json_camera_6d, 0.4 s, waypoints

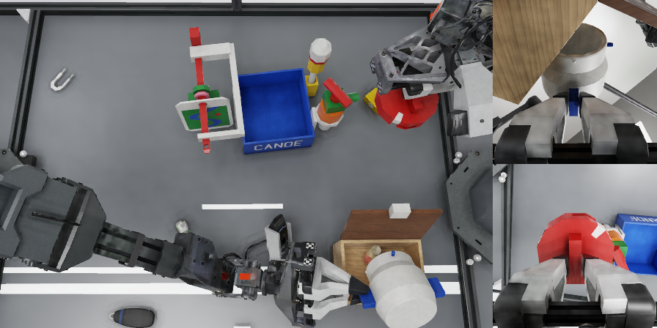R 233 -100 630, -2 28 96, -98 20 -7, 12. L 167 188 661, 97 5 -24, -10 -80 -59, 10. Camera 821, -1 -29 -96
{"right": {"position": [0.233, -0.100, 0.630], "rotation": [0.209, 0.939, -0.272, -0.978, 0.196, -0.074], "gripper": 0.012}, "left": {"position": [0.167, 0.188, 0.661], "rotation": [0.222, -0.596, 0.772, -0.104, -0.801, -0.589], "gripper": 0.010}}

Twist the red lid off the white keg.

{"right": {"position": [0.233, -0.097, 0.639], "rotation": [0.217, 0.931, -0.294, -0.976, 0.211, -0.053], "gripper": 0.000}, "left": {"position": [0.167, 0.184, 0.662], "rotation": [0.222, -0.563, 0.796, -0.117, -0.826, -0.552], "gripper": 0.000}}
